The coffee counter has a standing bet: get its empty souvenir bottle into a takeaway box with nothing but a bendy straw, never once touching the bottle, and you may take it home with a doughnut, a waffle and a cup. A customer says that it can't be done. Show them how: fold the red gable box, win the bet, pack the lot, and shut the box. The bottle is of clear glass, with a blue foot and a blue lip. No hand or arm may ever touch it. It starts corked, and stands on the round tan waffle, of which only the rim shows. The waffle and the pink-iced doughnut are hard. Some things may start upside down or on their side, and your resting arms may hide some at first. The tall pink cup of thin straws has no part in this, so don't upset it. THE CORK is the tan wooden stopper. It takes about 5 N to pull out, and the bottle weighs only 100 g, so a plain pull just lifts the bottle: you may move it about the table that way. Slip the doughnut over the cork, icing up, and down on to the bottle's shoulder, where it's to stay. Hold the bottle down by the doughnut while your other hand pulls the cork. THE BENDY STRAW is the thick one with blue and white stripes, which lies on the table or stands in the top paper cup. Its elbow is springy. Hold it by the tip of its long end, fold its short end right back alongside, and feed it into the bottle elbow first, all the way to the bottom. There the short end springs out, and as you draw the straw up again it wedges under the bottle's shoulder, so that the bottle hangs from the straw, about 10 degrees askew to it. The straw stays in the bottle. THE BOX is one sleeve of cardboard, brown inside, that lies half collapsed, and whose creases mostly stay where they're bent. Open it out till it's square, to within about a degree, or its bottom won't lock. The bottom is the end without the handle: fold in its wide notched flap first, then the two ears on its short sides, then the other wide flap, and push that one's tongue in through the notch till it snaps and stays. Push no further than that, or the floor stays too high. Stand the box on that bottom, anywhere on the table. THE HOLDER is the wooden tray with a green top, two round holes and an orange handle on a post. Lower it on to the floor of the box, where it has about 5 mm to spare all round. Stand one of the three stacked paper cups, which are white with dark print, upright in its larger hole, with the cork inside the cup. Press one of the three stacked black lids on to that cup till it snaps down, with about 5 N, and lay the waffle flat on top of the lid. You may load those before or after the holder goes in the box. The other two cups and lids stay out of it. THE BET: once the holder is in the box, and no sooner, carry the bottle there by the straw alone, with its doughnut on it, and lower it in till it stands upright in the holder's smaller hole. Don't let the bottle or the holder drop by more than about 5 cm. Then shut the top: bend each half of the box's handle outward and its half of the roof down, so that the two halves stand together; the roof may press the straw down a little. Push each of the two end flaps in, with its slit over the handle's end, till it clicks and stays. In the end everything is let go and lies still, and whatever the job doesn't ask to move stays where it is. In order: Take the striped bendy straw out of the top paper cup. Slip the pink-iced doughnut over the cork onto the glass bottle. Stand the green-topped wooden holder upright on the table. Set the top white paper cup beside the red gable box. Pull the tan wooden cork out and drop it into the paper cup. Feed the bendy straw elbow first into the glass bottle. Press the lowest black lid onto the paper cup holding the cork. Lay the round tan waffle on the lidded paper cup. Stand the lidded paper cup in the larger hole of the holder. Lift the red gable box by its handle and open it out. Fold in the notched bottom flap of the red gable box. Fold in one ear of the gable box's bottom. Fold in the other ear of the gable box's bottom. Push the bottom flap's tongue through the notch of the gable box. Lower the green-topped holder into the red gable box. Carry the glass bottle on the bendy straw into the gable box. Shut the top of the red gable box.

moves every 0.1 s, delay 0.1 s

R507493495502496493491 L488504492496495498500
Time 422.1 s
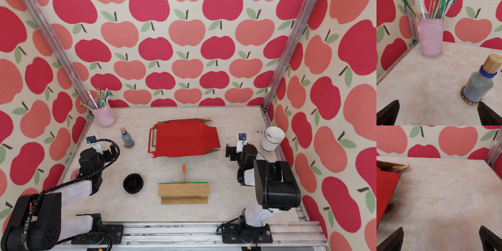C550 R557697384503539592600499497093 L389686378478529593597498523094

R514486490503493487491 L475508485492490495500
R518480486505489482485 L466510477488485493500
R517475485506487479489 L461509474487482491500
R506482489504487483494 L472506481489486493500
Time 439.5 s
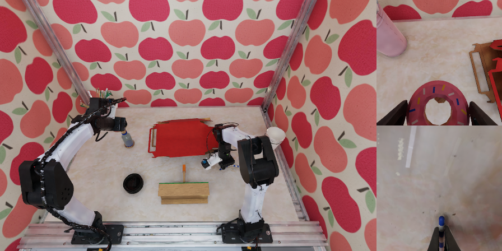C550 R540710358506599487470514594008 L407670400503575566600501493074

R502485491496500499511 L503516509
R501470491497501499500 L504518509
R500471495 L503511507
R493470499502509499500 L501510506
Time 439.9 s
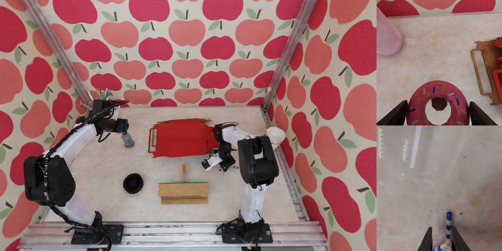C550 R541708356507598483470518594022 L408676401504576565600501493074

R486472498503517499500 L500511505503499500500
R480476498504523499505 L500517503
R476477500505526500505 L500520503
R475479500506529501506 L500515504
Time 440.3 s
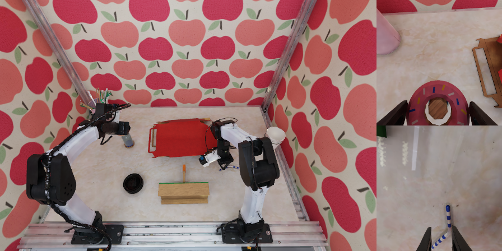C550 R537702356508598484483517597025 L408681401504576565600501493074

R474479501506530501500 L500512505
R474479501506531501500 L500510504
R473478501506531502500 L500511503
R473478501507531502505 L500513502
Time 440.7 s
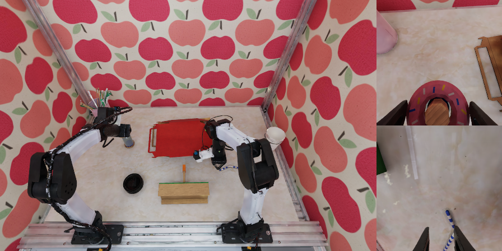C550 R531699355507599486508514599029 L408686402504575566600501493074

R473478501507531503505 L500514502
R472478502507532503505 L500515502
R473478502507532503500 L500515502
R473478502507532504500 L500510502
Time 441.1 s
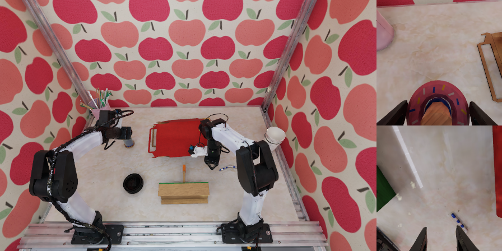C550 R523696354505599489535509593035 L408691402504575566600501493074

R473477502507531504500 L500504502
R472476503507532504506
R472476503507531505506
R472477503507531505505
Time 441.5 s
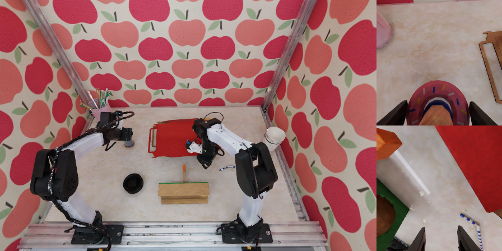C550 R516693353504600492559504580040 L408693402504575566600501492074

R473477502507531505500
R473476503508532505500
R473476503508532505500
R474475504509532506500
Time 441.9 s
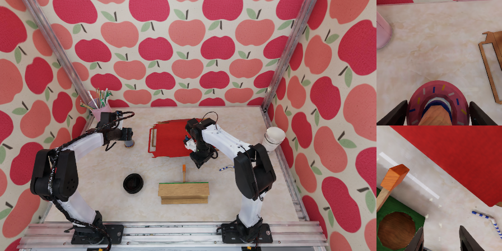C550 R509690352503600494579501562043 L408693402504574567600501492074

R475475505509532505500
R476475505509531505500
R475475506510531505500
R476476505510531505500
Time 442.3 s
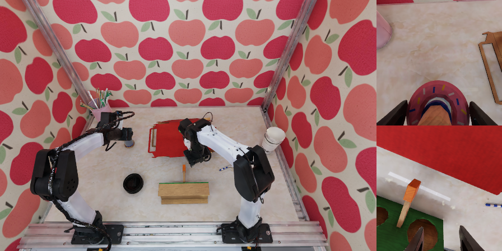C550 R502687351501600497593500538043 L408693402504574567600501493074

R477477505510532505500
R476486507510530504500
R477494508510528504500
R481497510509521503500
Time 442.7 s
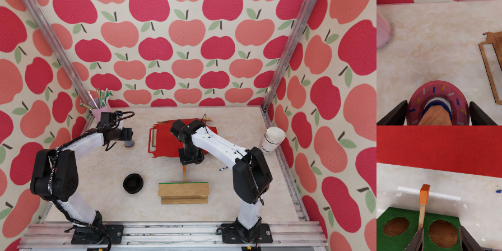C550 R496684350502600501599498512043 L408693402504574567600501493074

R484503513508514503500
R487508514507509502500
R488510514506505502500
R489511511506503502500
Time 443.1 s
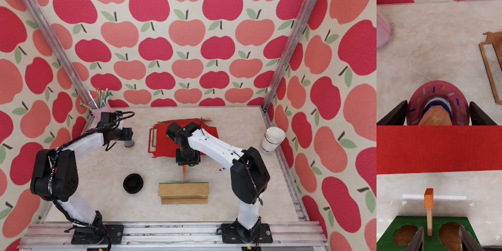C550 R493686350503600504600497499043 L408693402504574567600501493074

R489510511506502502500
R489508510506502502500
R489508511505501502500
R490508511505501501500
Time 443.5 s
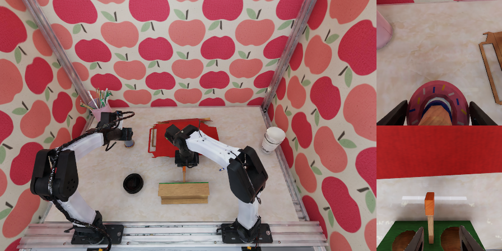C550 R492689350504600505600496498043 L408693402504574567600501493074

R491506510505501501500
R491504509505501502500
R492501509505501502500
R493500509505501503500
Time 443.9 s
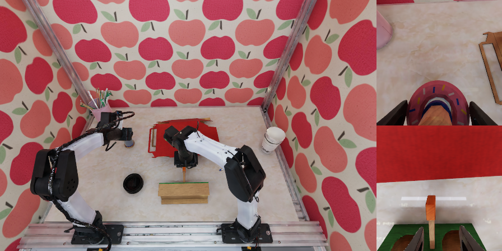C550 R492691351505600505600495498043 L408693402504574567600501493074

R493499509505501503500
R493499508505501503500
R493499508505501502500
R493499508505501502500
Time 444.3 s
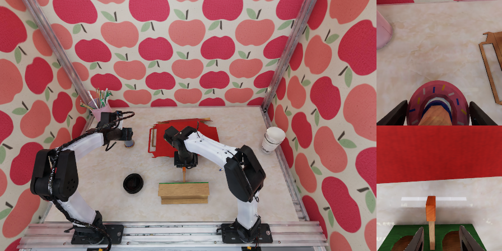C550 R492691351505600505600495497043 L408693402504574567600501493074

R493498508505501503500
R493498508504501503500
R493498509504501503500
R493498509504501503500
R493498508504501503500
R493498509504501503500
R493498508504501503500
R493498508504501503500
R493498508504501503500
R493498508504501503500
R493498509504501503500
R493498508504501502500
R495498506503500502500
R496498505503500501500
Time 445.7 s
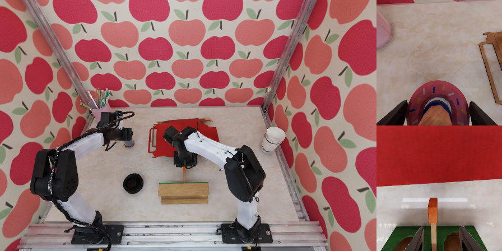C550 R491691352504600507600496497043 L408693402504574567600501493074

R496498505503500501500
R496498505
R496498505
R496498504
R495507505
R494515505
R493523504
R493528504
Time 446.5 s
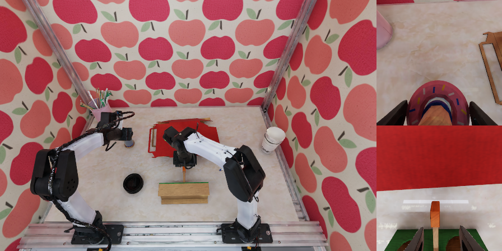C550 R490693353503600508600497497043 L408693402504574567600501493074

R492527505501501501500
R492525506
R493516505502501502500
R494509504502501502500
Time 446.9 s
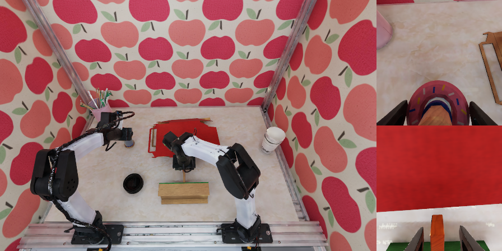C550 R489702353504600507600496496043 L408693402504574567600501493074

R495503503502500502460
R496501502502500501460
R498501501501500501478
R498501501501500500487
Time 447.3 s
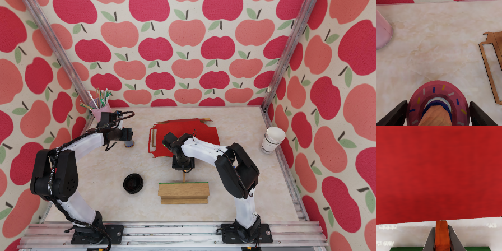C550 R488703354503600509600497496014 L408693402504574567600501493074

R499501500501500500487
R499501501501500500487
R497482498509500502490
R496463496518501503490
R498451493526501504490
R500444493530502505490
R505445497531503505490
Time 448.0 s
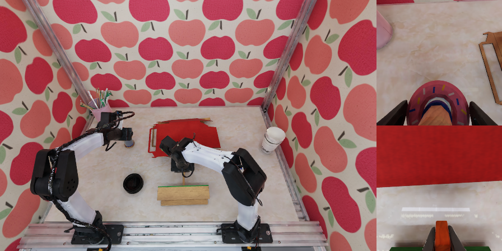C550 R488696350503597522600498498014 L408693402504574567600501493074

R509448499532505505490
R514451500533505504490
R518451500533505504490
R527447504534506504490
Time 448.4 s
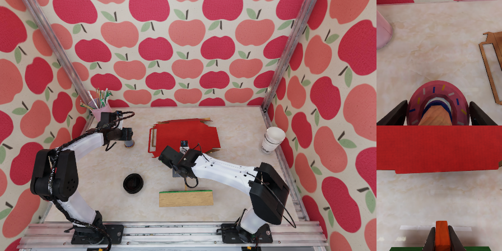C550 R491685344501588548600499498014 L408693402504574567600501493074

R533444507535506505490
R537442520532507505490
R538440531528508505490
R530446542521507504490
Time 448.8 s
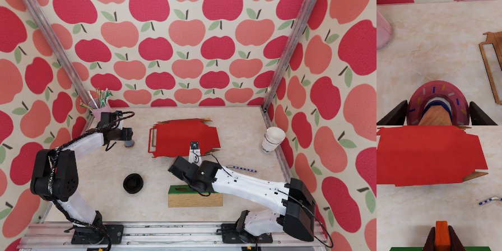C550 R501673344501572569600502496014 L408693402504574567600501493074

R525456546515506502490
R517462546510504501490
R505466534509501503490
R500463534509499505490
